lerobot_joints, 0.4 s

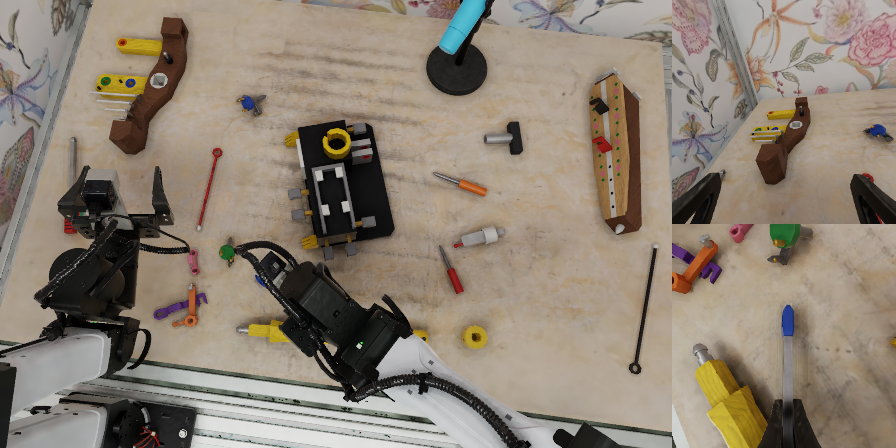R joints 58 105 60 -12 -8 5, 208 78 37, 17 52 -84, 84 -52 -16, 7. L joints 2 88 9 74 -10 10, 355 344 134, 98 20 -8, 19 -96 -19, 92. Camera 159 1 764, 25 4 -97, 13 -99 -1
{"right_j1.pos": 58.2, "right_j2.pos": 105.3, "right_j3.pos": 59.9, "right_j4.pos": -12.1, "right_j5.pos": -7.8, "right_j6.pos": 5.1, "right_grip.pos": 8, "left_j1.pos": 2.1, "left_j2.pos": 88.1, "left_j3.pos": 9.2, "left_j4.pos": 74.0, "left_j5.pos": -9.9, "left_j6.pos": 9.9, "left_grip.pos": 100}

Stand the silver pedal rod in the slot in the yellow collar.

{"right_j1.pos": 56.7, "right_j2.pos": 94.5, "right_j3.pos": 59.5, "right_j4.pos": -9.4, "right_j5.pos": -11.2, "right_j6.pos": 9.0, "right_grip.pos": 0, "left_j1.pos": 1.6, "left_j2.pos": 86.6, "left_j3.pos": 9.4, "left_j4.pos": 72.7, "left_j5.pos": -8.5, "left_j6.pos": 9.5, "left_grip.pos": 100}
